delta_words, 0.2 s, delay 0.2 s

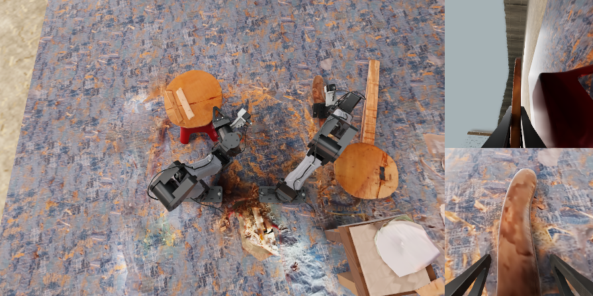R 402 1096 529, -7 76 64, 100 1 9, 88. L -87 894 428, -36 -2 93, 3 100 3, 11. Camera 1122, -7 96 29, 100 7 0

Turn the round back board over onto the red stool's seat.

R right 0 tipaway 0 open 1 L left 4 down 42 tipnear 2 tipleft 3 close 11
